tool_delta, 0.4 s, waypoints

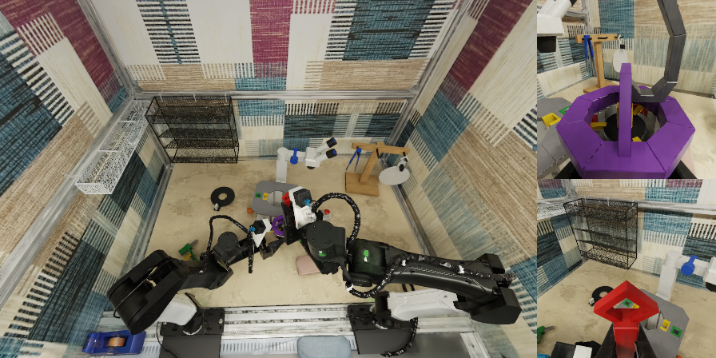R 45 516 328, -44 18 88, 90 2 44, 14. L 33 692 339, 90 -1 44, 44 1 -90, 56. Camera 884, -1 77 63, 100 1 0

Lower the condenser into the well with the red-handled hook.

R497501500500499498486 L497499500502499499494
